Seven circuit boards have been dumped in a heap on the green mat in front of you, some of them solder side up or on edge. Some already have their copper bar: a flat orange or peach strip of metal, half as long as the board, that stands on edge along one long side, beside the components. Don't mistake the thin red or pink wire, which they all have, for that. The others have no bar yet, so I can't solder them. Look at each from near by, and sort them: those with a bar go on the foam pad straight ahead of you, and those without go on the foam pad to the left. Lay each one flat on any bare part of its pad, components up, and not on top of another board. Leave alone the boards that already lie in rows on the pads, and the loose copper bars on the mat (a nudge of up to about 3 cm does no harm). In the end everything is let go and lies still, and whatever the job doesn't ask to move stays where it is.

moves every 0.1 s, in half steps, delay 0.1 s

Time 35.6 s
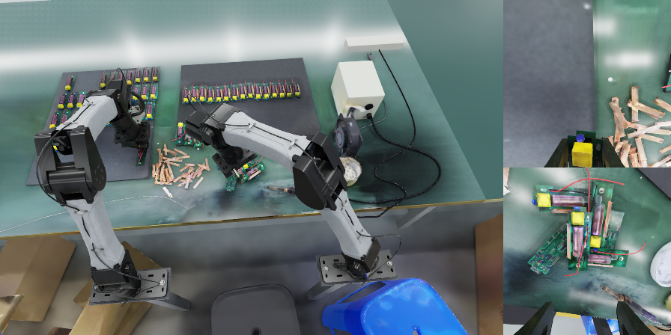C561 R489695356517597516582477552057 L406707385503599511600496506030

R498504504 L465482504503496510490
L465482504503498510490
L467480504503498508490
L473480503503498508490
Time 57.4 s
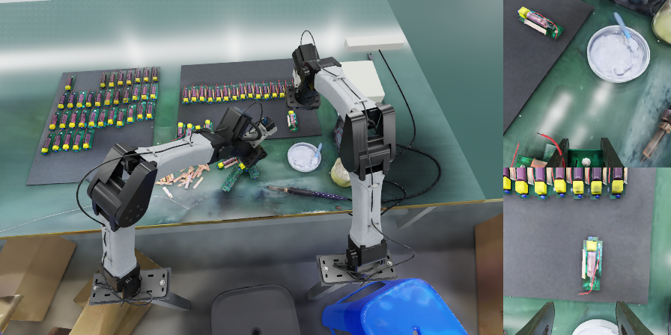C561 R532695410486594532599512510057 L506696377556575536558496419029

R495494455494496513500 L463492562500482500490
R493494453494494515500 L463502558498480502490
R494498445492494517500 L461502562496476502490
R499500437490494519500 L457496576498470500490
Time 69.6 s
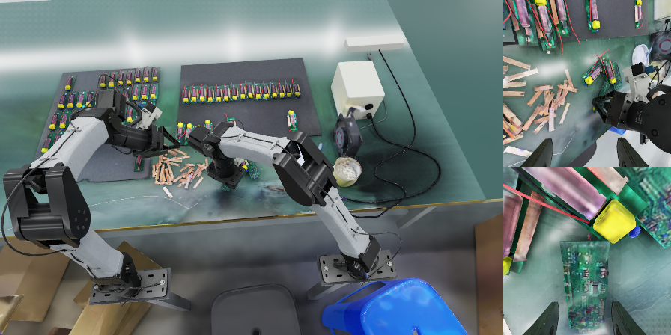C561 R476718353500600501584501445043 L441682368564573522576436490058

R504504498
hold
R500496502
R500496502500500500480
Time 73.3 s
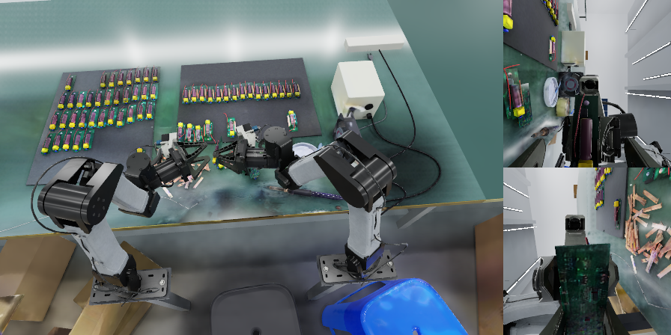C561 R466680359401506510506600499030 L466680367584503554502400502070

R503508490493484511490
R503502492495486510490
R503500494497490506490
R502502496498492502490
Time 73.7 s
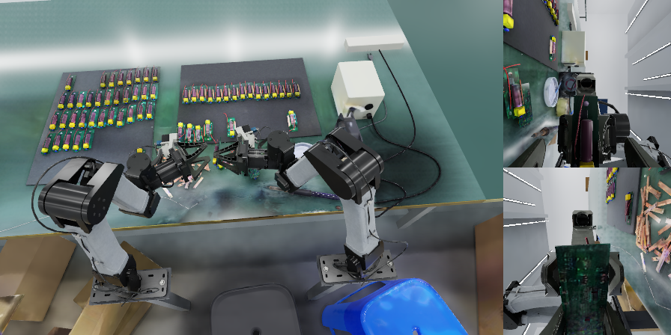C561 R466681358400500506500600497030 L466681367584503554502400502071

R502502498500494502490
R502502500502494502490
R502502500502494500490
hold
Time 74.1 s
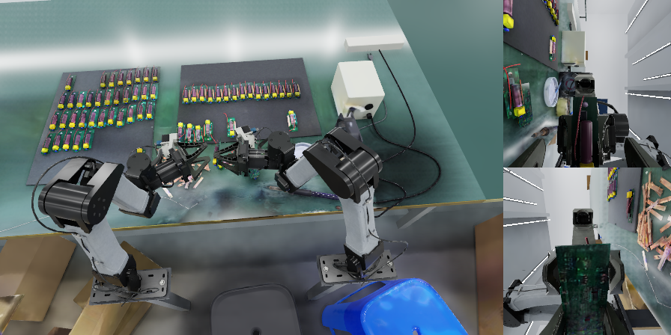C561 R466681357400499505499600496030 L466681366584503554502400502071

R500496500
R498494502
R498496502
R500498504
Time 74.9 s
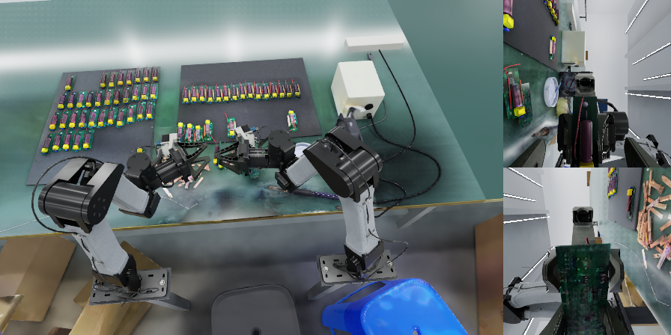C561 R467681357400499503499600497030 L466681366584503554502400502071

hold
L513498513
L525496525502500500500
L532490536504500502500
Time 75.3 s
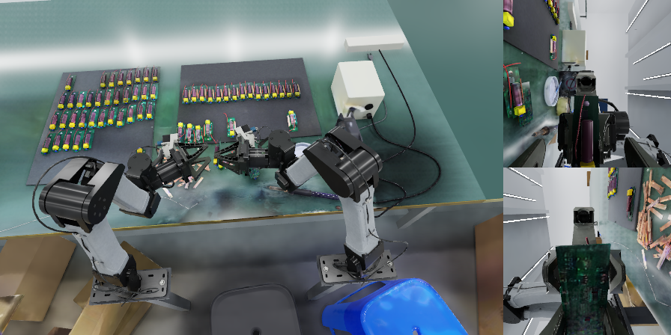C561 R467681357400499503499600497030 L468682366585504553502400504071

L531482544508498503500
L518478536510496501500
L516484534510496505500
L515488532507496507500
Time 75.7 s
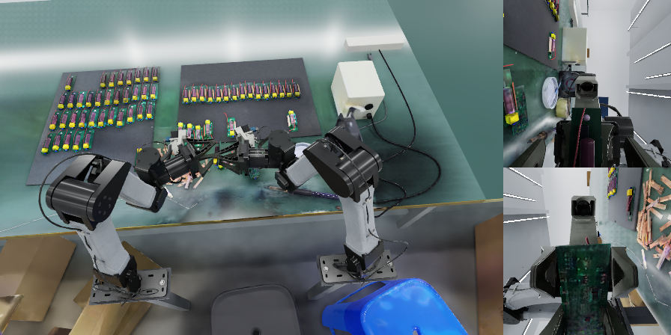C561 R467681357400499503499600497030 L472682370585505553503400505071

L515484532510496505500
L513480530511496505500
L513484528510496505500
L513484526510498505500
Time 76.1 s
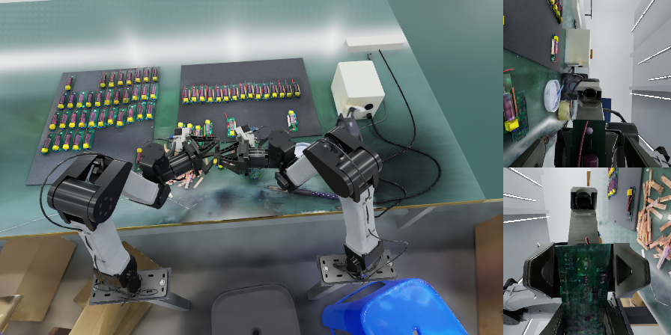C561 R467681357400499503499600497030 L475682372584508553506400506071

L514486522510498505500
L512490517508498505500
L508490515508498505500
L504486517508498503500
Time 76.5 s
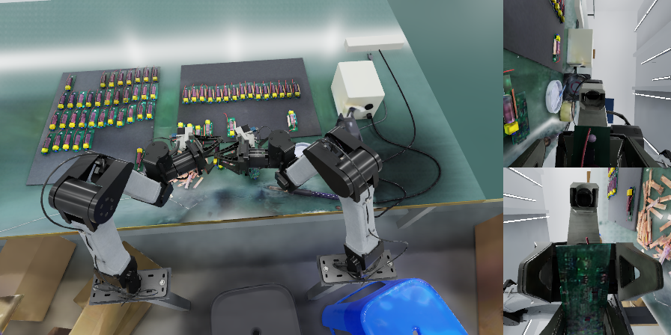C561 R467681357400499503499600497030 L476683372584510553508400506071

L502482518510498501460
L502482518510498501460
L502482518508498501463
R500492498 L502486516508498501480
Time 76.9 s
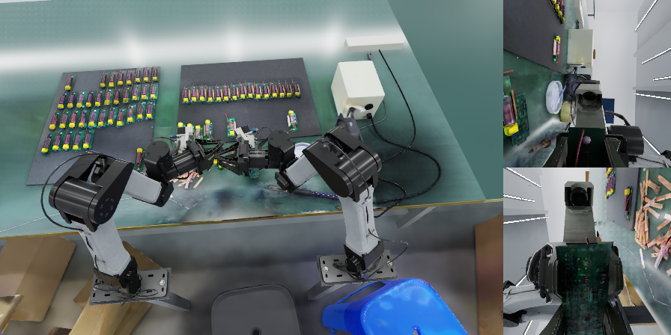C561 R467682358400500503500600497030 L477683373584509553508400505031

R498492498 L500488514508498501482
R498494498 L499488512508498501482
R500494498 L499490510506496501482
R500494498 L497490508
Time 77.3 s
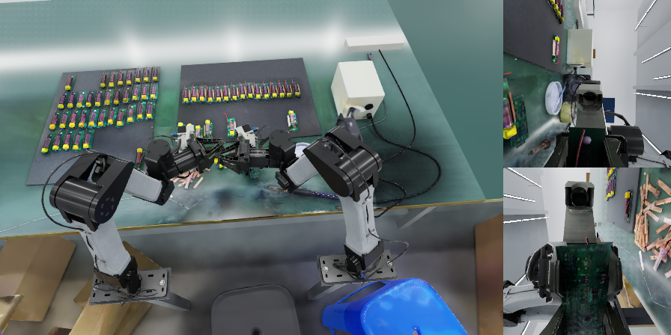C561 R467681358400500504500600498030 L477682374585509553508400504031

R498496496 L497492508
R498496498 L497492508
R498496496 L497492508
R498496496 L497492506
R498496496 L497494506
R498496496 L497494506
R498496496 L497494506
R498496496 L497494506
R498498496496498502519 L497494506
R498496496496498502519 L497494506
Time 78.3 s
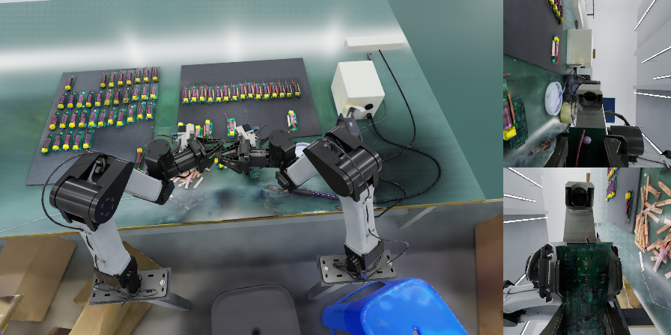C561 R467681359400500505500600497035 L477681374584508554508400503031

R498498496500498500513
R499496490506494501500 L499512494
R499496490508494501500 L499512490494504499490
R499498490508494501500 L499512490492504499490
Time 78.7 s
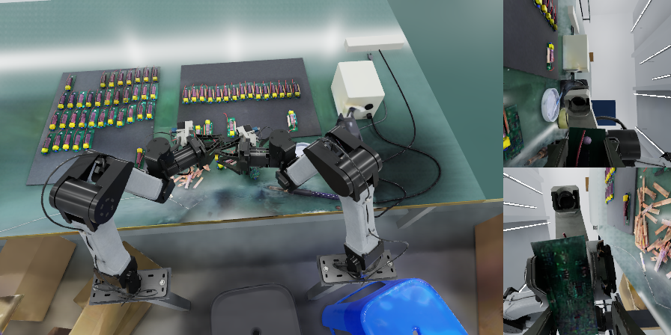C561 R467681360400500507499600493047 L477680376583507555508400499031

R515498490508494501500 L484514484492504501490
R531498489508494501500 L466514480494504501490
R537502492509494495500 L439522483493504507490
R536510502506496487500 L415532489491502511490
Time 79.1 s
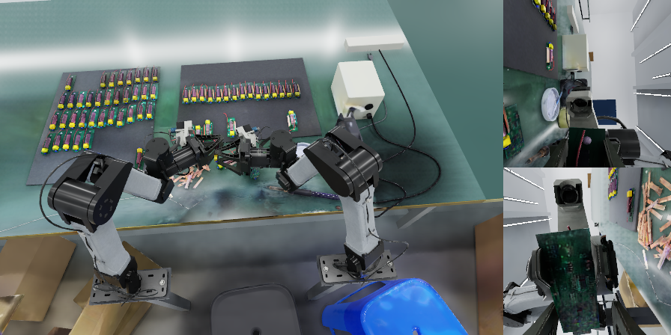C561 R468680357400498502498600495048 L474680376582508557509400500030

R534518520506504485500 L424522482497512512490
R531520528512508479500 L434516475500518516490
R527520533515508473500 L437518473500520520490
R524510539523506474500 L438508477506522523490
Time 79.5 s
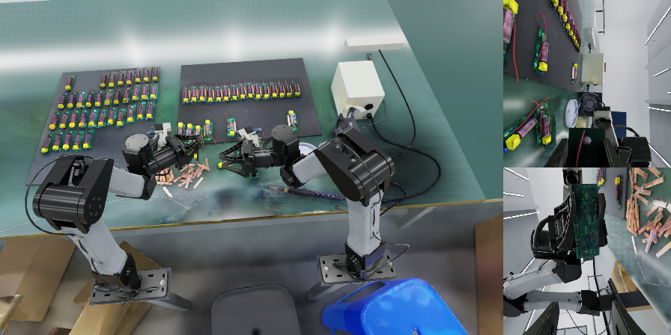C561 R471683355401509497510599491048 L457687379576520561518402509030

R517494542530506485500 L460490481512522517490
R515494544530506483506 L459480489518522518490
R515504544525506477506 L453484491516522522490
R517506548527506475500 L436488497515520524490
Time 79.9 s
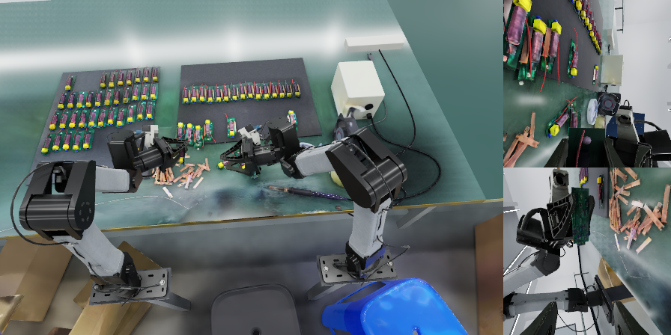C561 R473686355403524493525597494053 L444693379573536558533407515030

R516498552530508481500 L454478499520520518490
R516502554530508479500 L456476501522520519490
R518510554529510473500 L450484500516520520490
R518512556530508469500 L435488505515518524490
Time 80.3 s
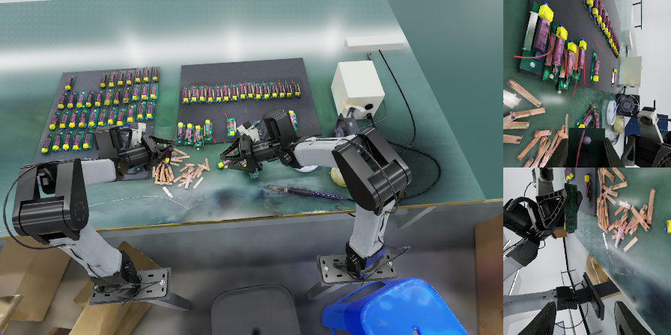C561 R473686356406533491534594499053 L434695380569545557545412515030

R518508554529510477500 L453482507520516518490
R516508554531508473500 L453492509518516520490
R520518553526506465500 L445508506507512525490
R520518555528506465500 L441512510507510525490
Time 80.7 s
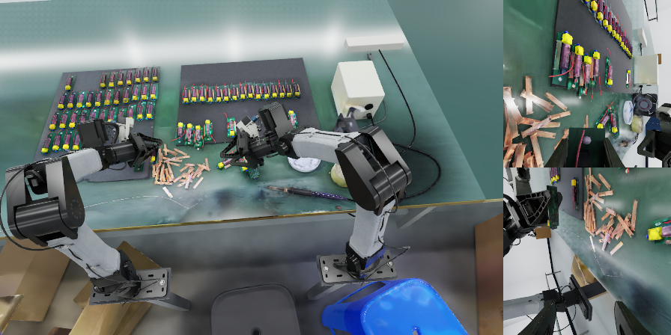C561 R475688359412548492547588505053 L422695381563555555560421510030

R519522560532504461500 L432514513508510533490
R522540557528502451500 L430520512506508537490
R519542550522502460500 L451514511505508527490
R518552552525500456500 L453514509505506529490
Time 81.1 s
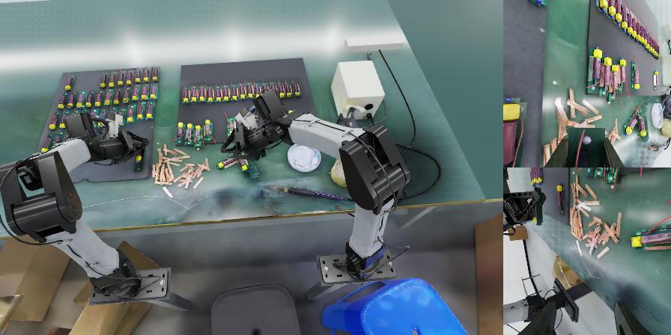C561 R475686363420559495558580513053 L411697383552565556574433509030

R525560549522500448500 L451518507500506532490
R524560555523500440500 L445520510500504540490
R526558559525498438500 L445520510499502544490
R529558562527498437500 L449520506499502544490
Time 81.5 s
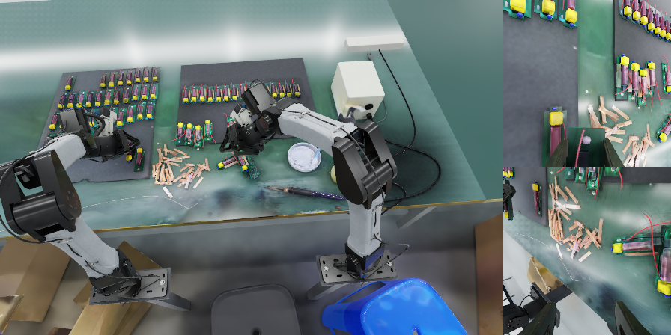C561 R476689366434575497573565520053 L402699385536575556588452507030

R534560560527498437500 L455520505497500544490
R536560558525498434500 L463516506497502546490
R538558558525498434500 L467510508499500546490
R540556561525496434500 L475508509499502542490
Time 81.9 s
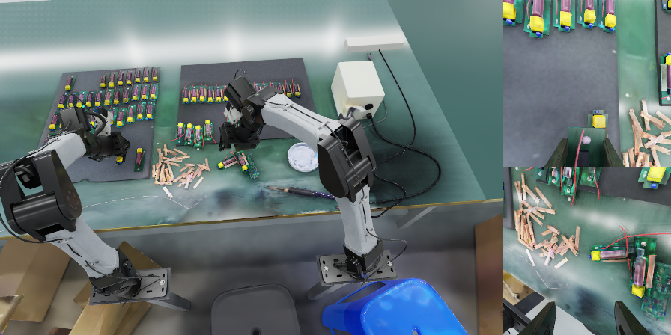C561 R477693370455589501586543528053 L392703385513583555597478510030

R542554559525496436500 L479506504498502534490
R541550551520498448500 L490506499498502520490
R541546547519500452500 L496508498499502510490
R541544545518500450500 L500508500500502504490
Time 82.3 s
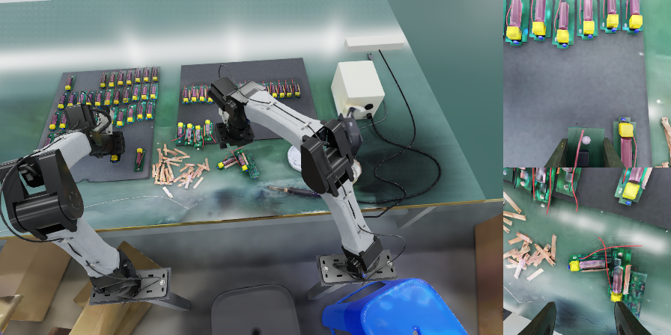C561 R478696374477597508592519533053 L386703387494584554599500510030

R540542543516498449500 L504510498500504500490
R538544542515498453500 L510510497
R537544544515498457500 L516510498501504494490
R538540540512500465500 L519512496499504492490
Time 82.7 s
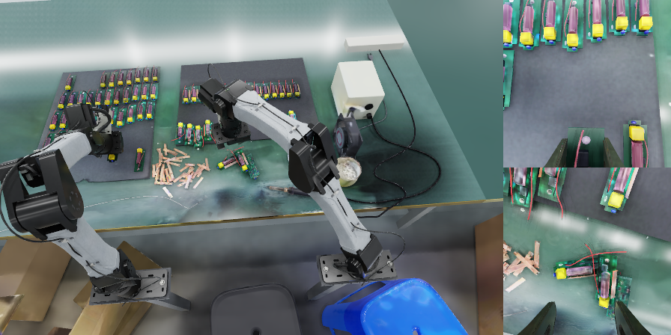C561 R479698377490599512593505535053 L384702387490584554599505510030

R536536534509500471500 L521512496499504490490
R537532526507500477500 L523512496499506488490
R536532522504500478500 L521512496499504490490
R536532518504500478500 L519512496499504490490
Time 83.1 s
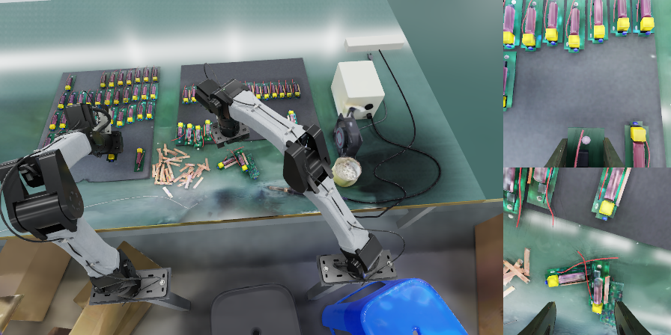C561 R480699379495599515593499536053 L384702387491583555599505510030

R536532518502500478500 L515512496499504492490
R530530517502500482500 L510508497499502494490
R523522515503500488500 L506506499
R513506511503500494500 L502504498
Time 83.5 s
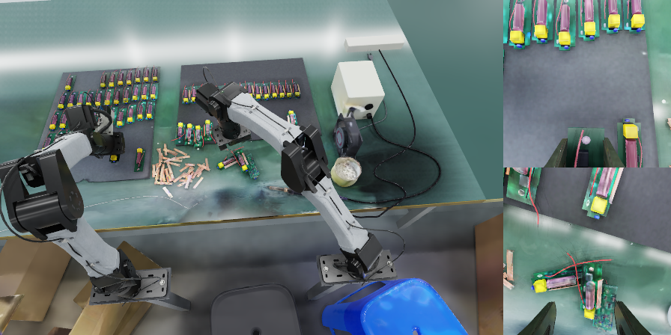C561 R482702380502599515593492537053 L386703387494584555600502508030

R512500503 L500504498
R506500503 L500504498
R504500502 L500504498
L498504498
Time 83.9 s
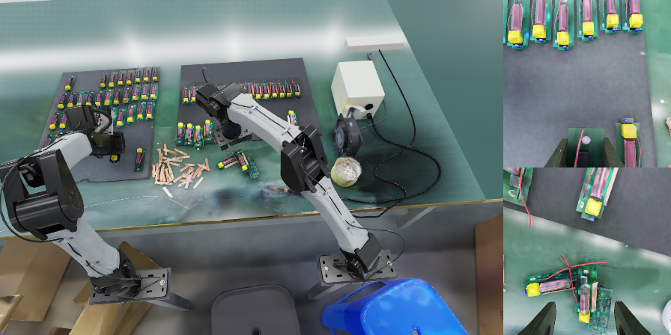C561 R483703381504598517592490537053 L386703387495584555600501508030

L498504498
hold
hold
hold
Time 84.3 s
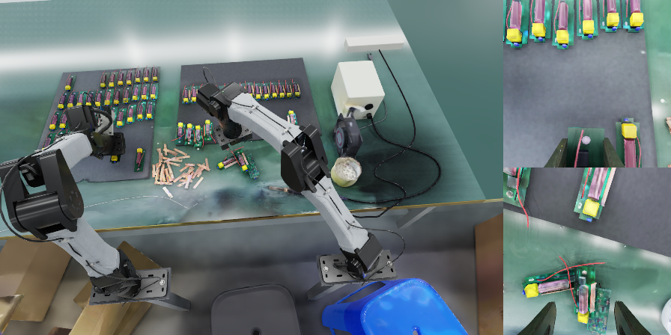C561 R484703381504598517592490537053 L386704386495584554600501508030

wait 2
R500518500 L498520498
R502536502 L500538498498500500490
R506550501 L500548496
R508544501 L500546496496500500490
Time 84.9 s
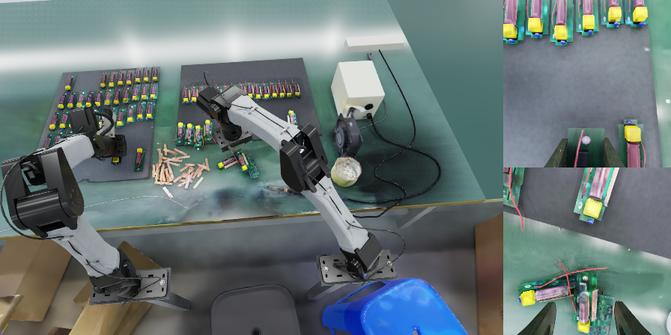C561 R484709382505599516593489536053 L387709386495584553600501508030

R506536503 L500536498
R504530500 L498528500
R502516500 L498518500498500500490
R502514498 L498512502
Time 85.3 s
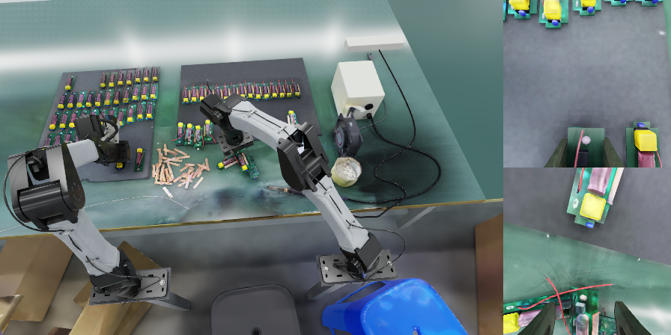C561 R485714383505599516593489536053 L387714385495585552600500508030

R502516500 L498506504502500502490
R502518498 L497502506
R502516500 L497500506
R502518500 L498502504504500502490
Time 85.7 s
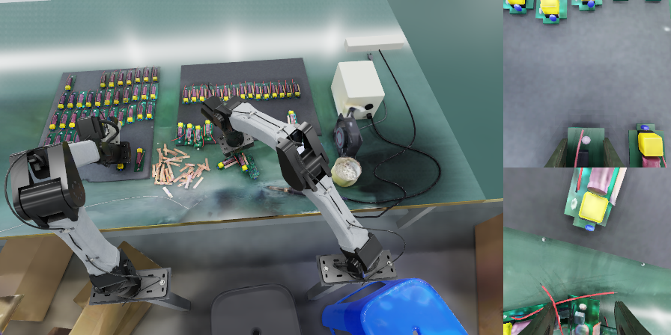C561 R485717383505599517593490536053 L387716386495585552600500508030

R502520498 L497500506
R502520498
R502520498
R500518498
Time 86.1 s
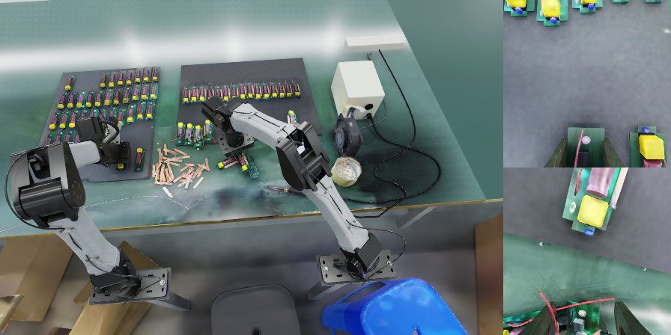C561 R485717384504598517593490536053 L387716386495584554600501508030

R500518496
R500518496
R500516496
R500516496498500500484 L498500500500500500514
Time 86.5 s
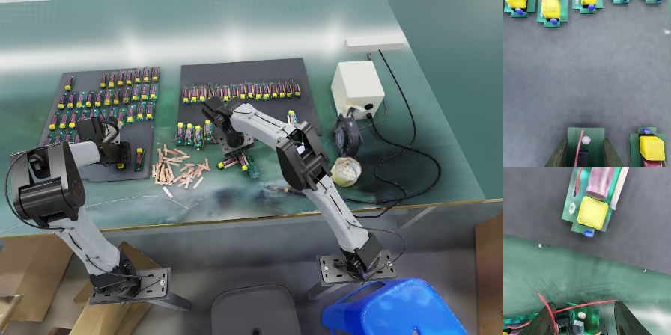C561 R485718384504598517593490536053 L386716386495584554600501508030

R500516496498500500484 L498500500500500500514
R503514494498500500492 L500500500500500500510
R505512494
R503508494
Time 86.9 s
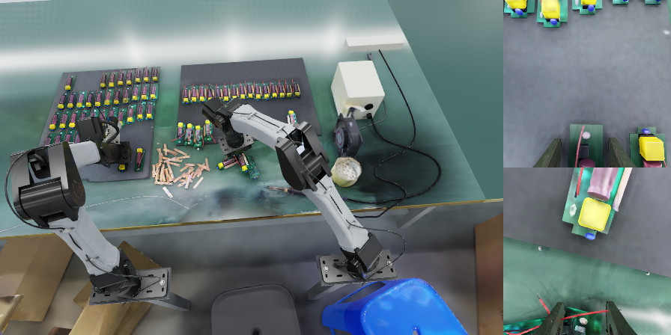C561 R485719384504598517593490536038 L387716386495584554600501508042

R503508494
R503508494498500500481
R503508494498500500481
R507506495498500498489
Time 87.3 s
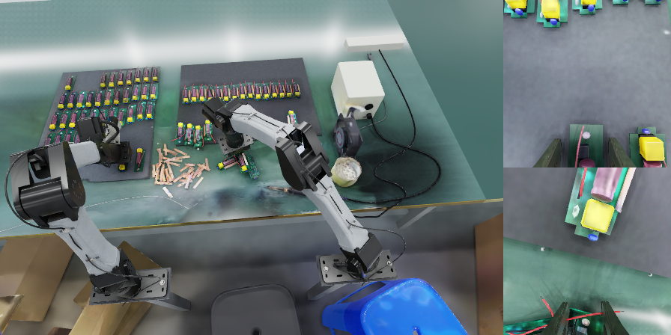C561 R484719384503598517593491536030 L387716386495584554600501508042

R507506495498500498490
R507506495498500498490
R507506495
R507506495
R507506495
R507506495
R507506495
R507506495
R507506495
R507506495
R507484495 L498478496
R505462492 L499456494
R502430496 L505432490
R493398507 L508410497
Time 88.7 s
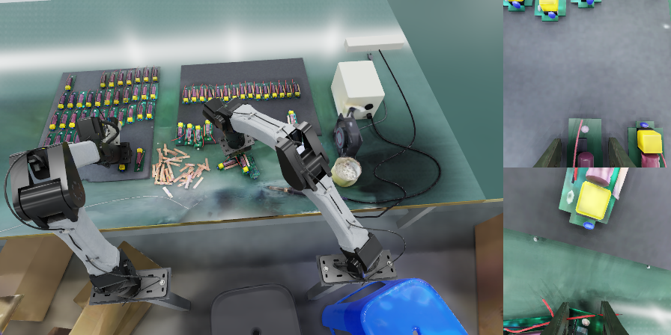C561 R487717381507599513592488537029 L388716382497587549600499508042

R491390525509500509490 L519396508512500501507
R503400530511502509490 L533390514516502500507
R526426541509502507490 L547400513515502496508
R545444547507504507490 L553410508511502493505
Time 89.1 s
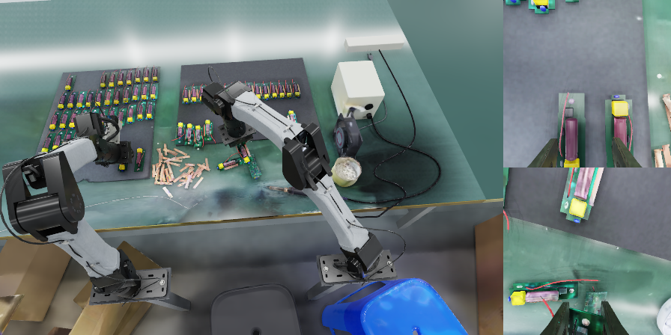C561 R488703384505599515593490536029 L393707379499588548600498506051

R556454555507502507490 L553420508509502489506
R562454555509502509490 L549424509511504487500
R553454544509500509490 L543428513511502487500
R554450542509500509490 L545432513512504483500
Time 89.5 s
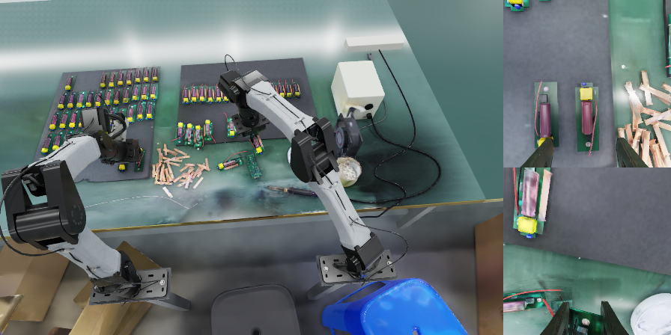C561 R499704392507599514594489532029 L400703377503589545600494505056

R553440544511500511490 L547432513510506481500
R557436551515500512490 L551432512510506479500
R540436537513500511490 L538434516512506483500
R540440535513500511490 L543434515512506481500
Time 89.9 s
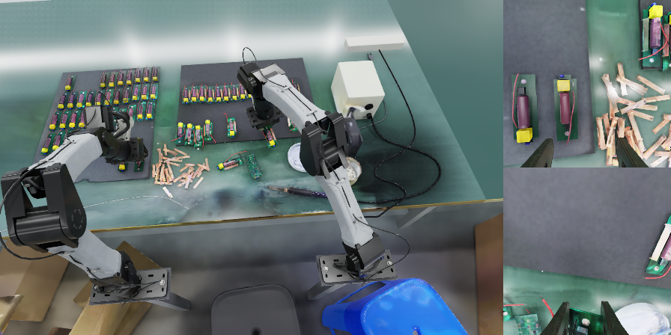C561 R509704399506599514595490529029 L407701375511590542599487503056

R544442539515502512490 L547434511510508479500
R548444543515502512490 L553434508509510477500
R559446549515504512490 L562428507507512471500
R563448553517506512490 L566426505506512466500
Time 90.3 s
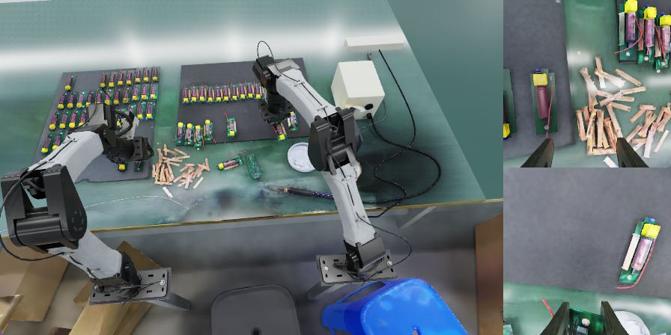C561 R520704407504599515596492526029 L414698373522590537597476501056

R544450541517504512490 L557430508509510471500
R538456536515504512490 L559432509507512469500
R540462535515506514490 L564432503504512464500
R538462538517508514490 L566432503502514462500
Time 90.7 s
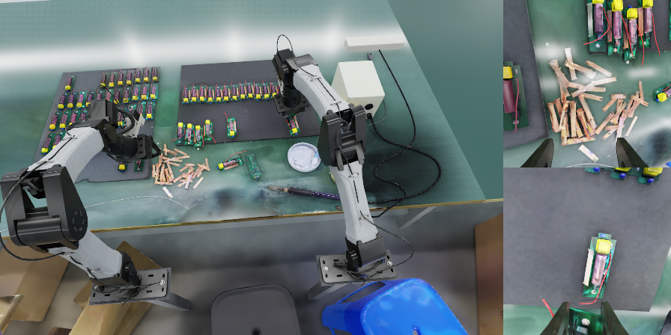C561 R529705414501598520598495521029 L422694371536588532593463498056

R542466535517510514490 L566438503502514462500
R538462534517510512490 L560444503502514464500
R531462528515508512490 L556452502500512466500
R523456527517508512490 L552456502500512468500
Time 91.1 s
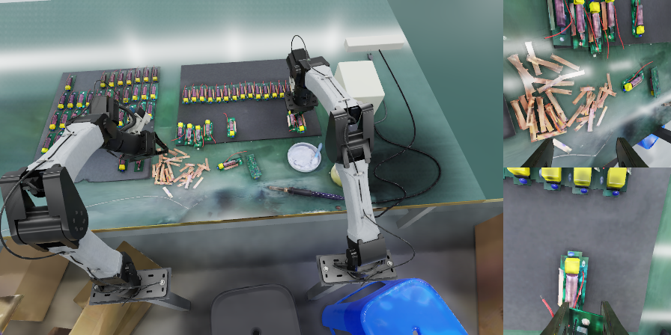C561 R537708420499597523599498514029 L430689369550582527586449495056

R519460524515506512490 L548456503501510472500
R510454517513504509490 L536460506504508478500
R508450519513504507490 L531460507504506482500
R506454519513504507490 L529462507504506484500
